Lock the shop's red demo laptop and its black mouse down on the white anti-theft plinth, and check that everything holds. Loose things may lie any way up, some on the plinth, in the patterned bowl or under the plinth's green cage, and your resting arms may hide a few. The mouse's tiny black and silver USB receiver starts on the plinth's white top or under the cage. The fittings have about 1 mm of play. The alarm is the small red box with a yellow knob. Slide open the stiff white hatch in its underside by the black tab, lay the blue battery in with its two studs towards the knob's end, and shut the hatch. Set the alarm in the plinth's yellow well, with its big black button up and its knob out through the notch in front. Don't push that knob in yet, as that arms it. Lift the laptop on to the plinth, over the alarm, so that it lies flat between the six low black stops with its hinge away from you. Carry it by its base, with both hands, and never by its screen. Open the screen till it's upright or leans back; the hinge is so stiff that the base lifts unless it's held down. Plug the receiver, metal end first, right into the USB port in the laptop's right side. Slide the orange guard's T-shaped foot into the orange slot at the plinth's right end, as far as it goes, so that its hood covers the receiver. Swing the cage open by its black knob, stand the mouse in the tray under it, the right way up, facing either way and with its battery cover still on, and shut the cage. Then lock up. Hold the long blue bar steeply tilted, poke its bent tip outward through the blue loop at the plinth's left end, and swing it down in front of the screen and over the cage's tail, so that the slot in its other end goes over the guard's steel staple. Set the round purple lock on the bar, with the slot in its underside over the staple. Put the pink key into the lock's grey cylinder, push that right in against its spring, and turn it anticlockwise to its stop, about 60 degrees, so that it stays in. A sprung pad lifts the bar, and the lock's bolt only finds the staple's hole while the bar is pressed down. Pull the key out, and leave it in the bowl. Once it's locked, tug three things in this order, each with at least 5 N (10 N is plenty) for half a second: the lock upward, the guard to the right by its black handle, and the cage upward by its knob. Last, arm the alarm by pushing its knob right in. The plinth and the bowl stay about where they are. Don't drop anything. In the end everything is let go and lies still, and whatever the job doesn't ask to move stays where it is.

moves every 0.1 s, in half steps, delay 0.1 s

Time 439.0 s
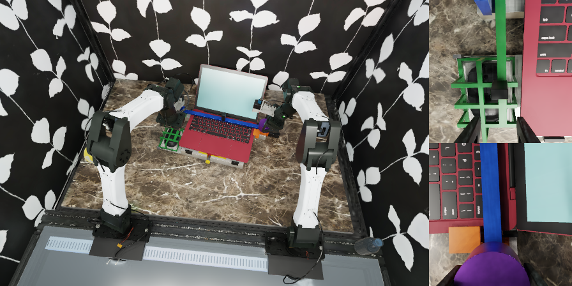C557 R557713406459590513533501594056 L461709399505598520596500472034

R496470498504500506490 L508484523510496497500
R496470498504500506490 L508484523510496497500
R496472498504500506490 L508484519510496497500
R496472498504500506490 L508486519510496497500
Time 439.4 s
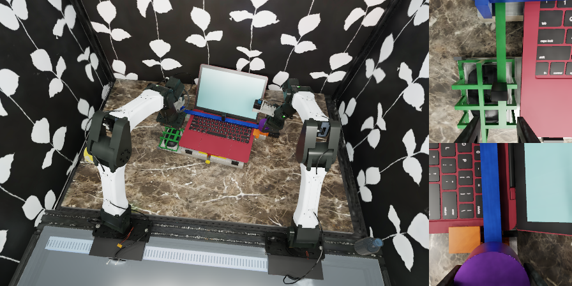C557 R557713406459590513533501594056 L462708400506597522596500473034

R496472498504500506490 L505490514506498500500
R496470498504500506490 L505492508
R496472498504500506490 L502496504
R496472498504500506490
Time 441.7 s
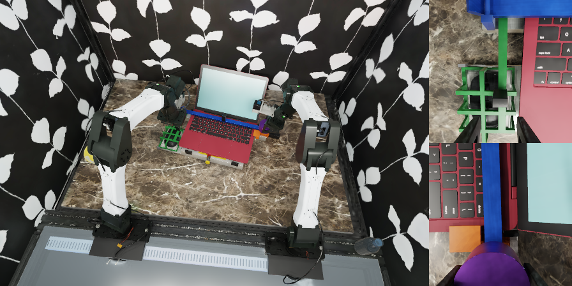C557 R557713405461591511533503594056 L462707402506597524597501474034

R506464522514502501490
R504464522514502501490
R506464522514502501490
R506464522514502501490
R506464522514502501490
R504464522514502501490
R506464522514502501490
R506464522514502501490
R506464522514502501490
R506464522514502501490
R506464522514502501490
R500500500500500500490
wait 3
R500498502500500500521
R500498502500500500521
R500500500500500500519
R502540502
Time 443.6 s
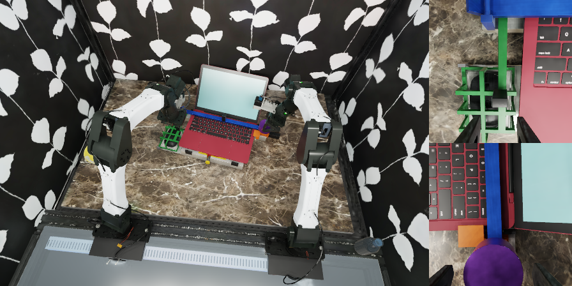C557 R557701405458589516533498594076 L462707402506597524597501474034

R506586500490500495500
R506598501487500493500
R530556500492500497500
R554502500498498498500
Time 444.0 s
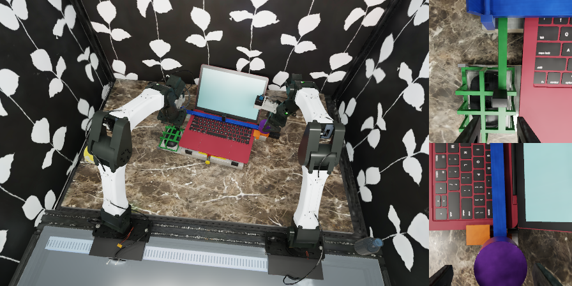C557 R557708403458590511533504594076 L462707402506597524597501474034

R576492494506494505500
R580500491511492513500
R563520485511488517500
R529516488509486513500
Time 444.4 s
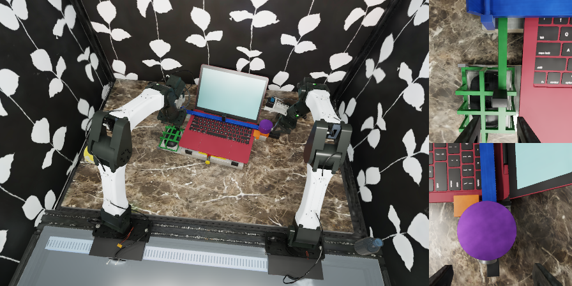C557 R571709401455588513535504593076 L462707402506597524597501474034

R510514497513484511468
R502516504513486511468
R504524500511488511483
R510524499509492509500
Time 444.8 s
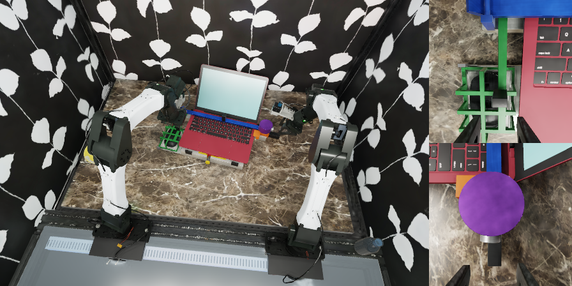C557 R573712400450586513530503595045 L462707402506597524597501474034

R512524501509494507500
R510522503507494507500
R506522503506494505500
R504524502504494506500
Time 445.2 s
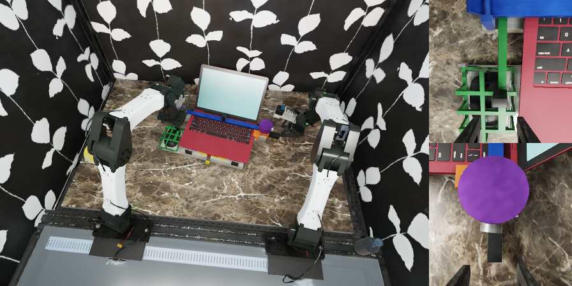C557 R575713400449584515529500596045 L462707402506597524597501474034

R506528500502494506500
R504526500502494506500
R502522500500496506500
R500518500500496506500
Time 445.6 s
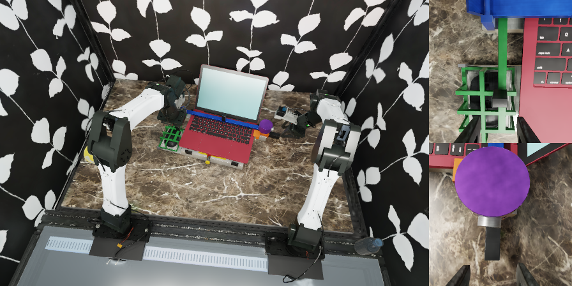C557 R576715400448584516528500596045 L462707402506597524597501474034

R498516500
R498516500
R498514500
R498510500
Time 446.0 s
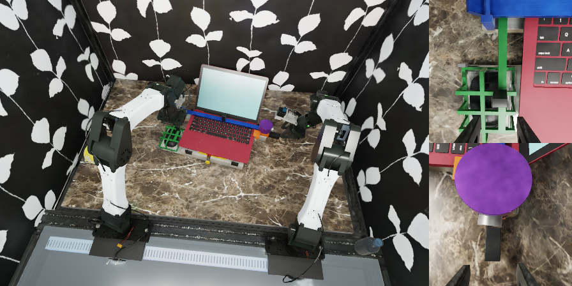C557 R576716399446583515527500596045 L462707402506597524597501474034

R498506500
hold
hold
hold
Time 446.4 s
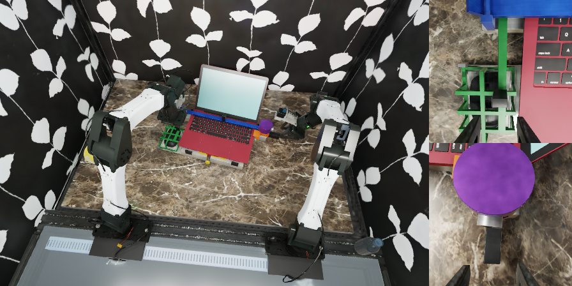C557 R576717400445582515526500596045 L462707402506597524597501474034

hold
R488516499
R476530502
R468540505
R467540511502502500500
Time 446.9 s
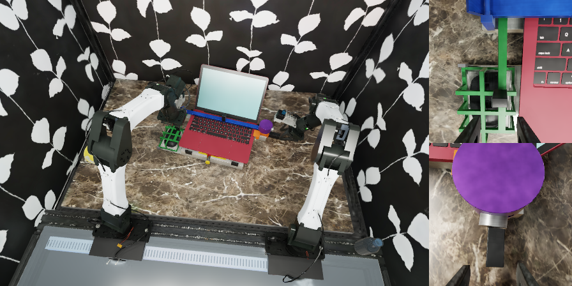C557 R575721399445582514526501596045 L462707402506597524597501474034

R471528512
R479518514
R485512515
R489506511
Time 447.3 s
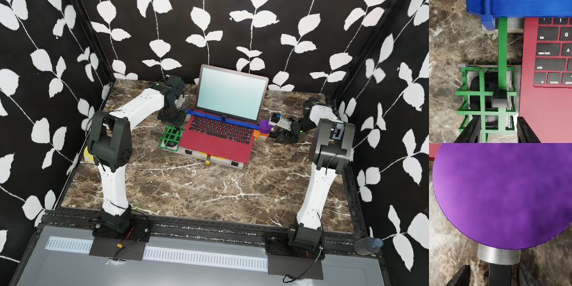C557 R571725400445582515527500596045 L462707402506597524597501474034

R488506505
R490502503
R490500503
R492500503500502500460
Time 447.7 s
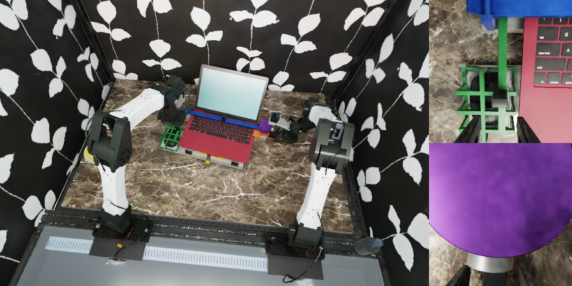C557 R571725400445582516527499596045 L462707402506597524597501474034

R492500501498502500460
R492500501498502500476
R492500499498500500483
R494500499498500498483
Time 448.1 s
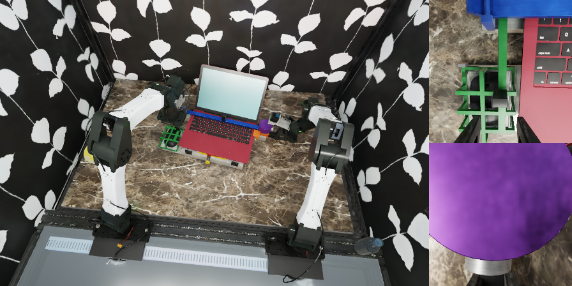C557 R571726401445582517528499596018 L462707402506597524597501474034

R496500498500500498483
hold
hold
R506498496
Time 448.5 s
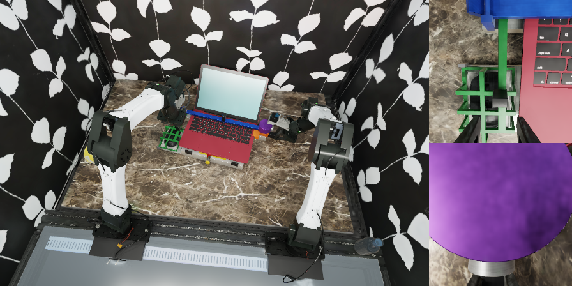C557 R571726401445582517528499596018 L462707402506597524597501474034

R514498495
R519498492
R521498492
R527498492
R529498490
R533498487
R537498487
R535500487
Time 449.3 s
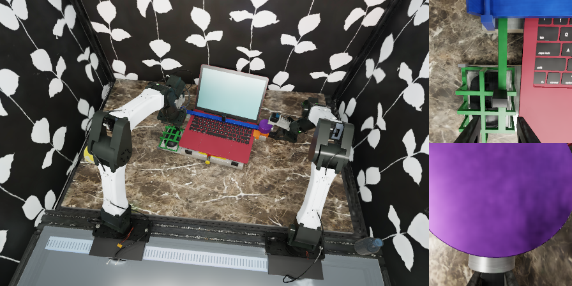C557 R571726401445582517528499596018 L462707402506597524597501474034

R531500487
R531500487
R531500487
R531500487
R531500487
R529500488
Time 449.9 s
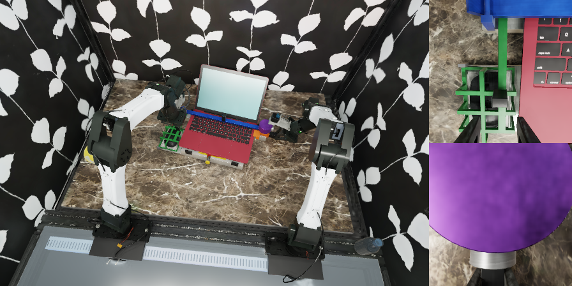C557 R572726401445582517527498596018 L462707402506597524597501474034

R525500488
R525498488
R525498488
R525500488
R525500488
R525500488
R525500488496502498490
R525498488496502498490
R525500488496502498490
R525498488496502498490
R525498488496502498490
R525498488496502498490
R529498486496502498490
R531498485496504498490
R531498485494504497490
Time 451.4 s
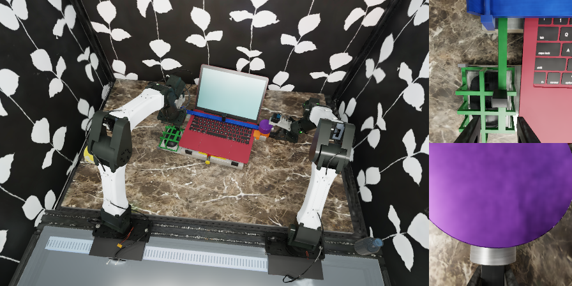C557 R572726401444581517526497596018 L462707402506597524597501474034

R531500485494502497490
R531498485494502497490
R531498485496504496490
R531498485496504496490
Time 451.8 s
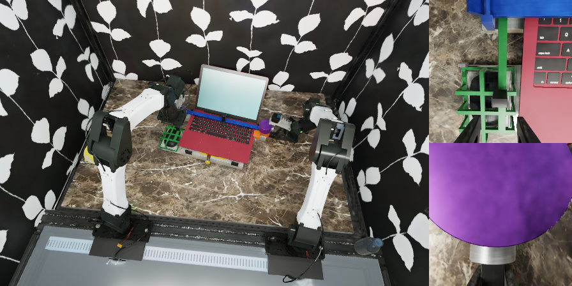C557 R572726401444581517526498597018 L462707402506597524597501474034

R531500485496504496490
R519500490494504497490
R507500493496502496490
R500500496496502496490 L500516504
R494500499496504496490 L499528508
R492500499496504496490 L499532508
R492500499496502496490 L499538506
R492500499496502496490 L496538502
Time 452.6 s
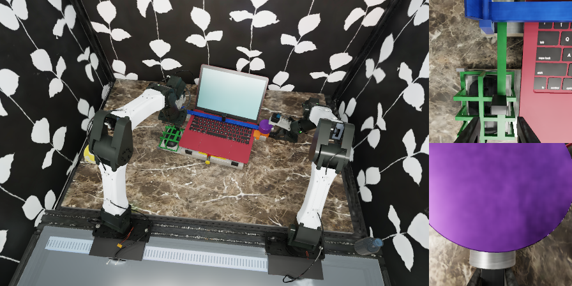C557 R571726401444581517526498596018 L463709403506597525597501474034

R490500499496502496490 L496536504
R488500501496502496490 L496534502
R486500501496502496490 L496532502
R482500501 L496532500
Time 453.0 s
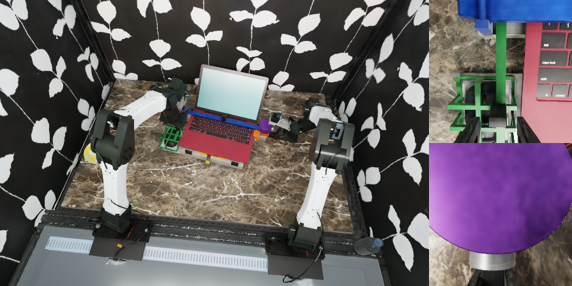C557 R571726401444581517526498596018 L463712404506597525597501474034

R478500504 L494532500
R480500504 L494526500
R482500503 L494522499
R482500503 L494516497
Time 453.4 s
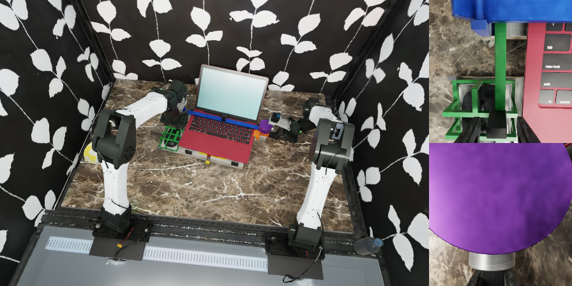C557 R571726401444581517527499596018 L464714405506597525597501474034

R482500503 L496514496
R482500503 L494516495
R484500505 L494514495
R486500503 L494514495
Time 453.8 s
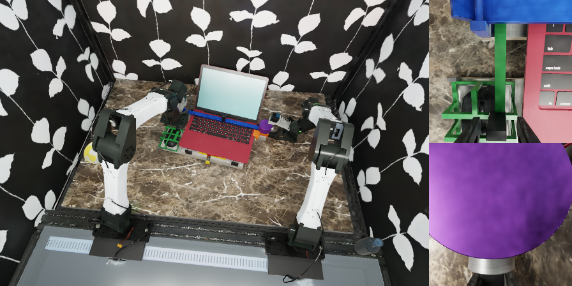C557 R571726401444581516528500596018 L464715405506597525597501474034

R488500503 L496508496
R488500503 L498504498
R488502503
R490502503
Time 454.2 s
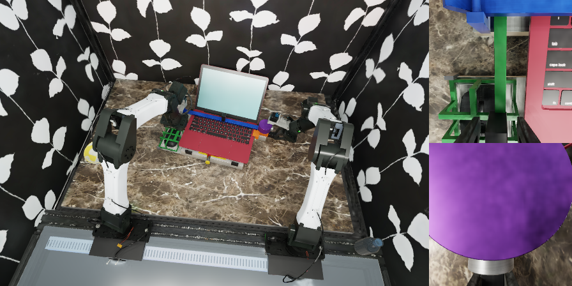C557 R571725401446582516529500596018 L463716404506597524596501474034

R490502503
R488502503
R490502503
R490502503
R490502503
R488502503
R488502503502498500527 L500500500500500500466
R490502503502498500527 L500500500500500500466
R490502505502498502522 L500500500500500500483
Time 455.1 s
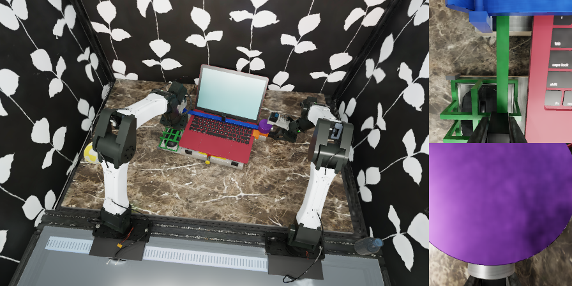C557 R568726400446583514527501596043 L463716404505597524596501474018

R506498505 L500500500500500500483
R521498508504506504500 L500500500500500500483
R521498508504504504500
R528474502
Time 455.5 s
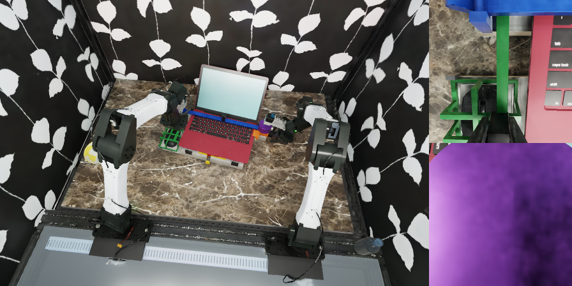C557 R569726401447583515527500596044 L463716404505597524596501474018

R534450495
R541426491502500504500
R534426495
R494438474506510503500
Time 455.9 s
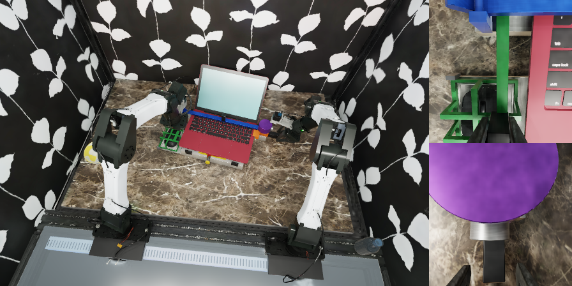C557 R576722400447583516531501595044 L463716404505597524596501474018

R454446454508520505500
R444452454510522505500
R442448473516530503460
R444454483520538502460
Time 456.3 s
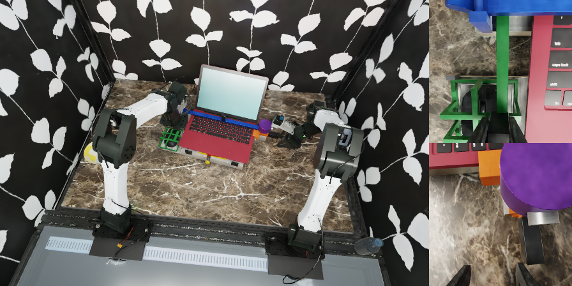C557 R570718389448583520540503592022 L463716404505597524596501474018

R456464484516536503478
R456462484516540503500
R457460490518544501500
R465468489516538499500
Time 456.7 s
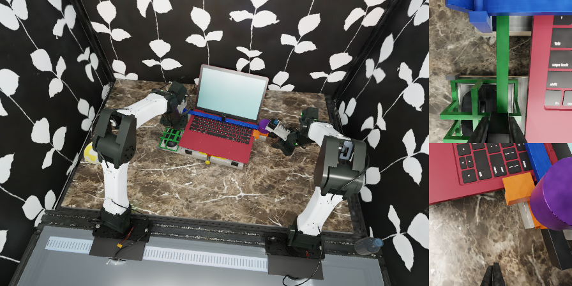C557 R562716380451581530556503583000 L463716404505597524596501474018

R461464485516540499500
R461462487518546499500
R469470485514542499500
R461466487516544501500
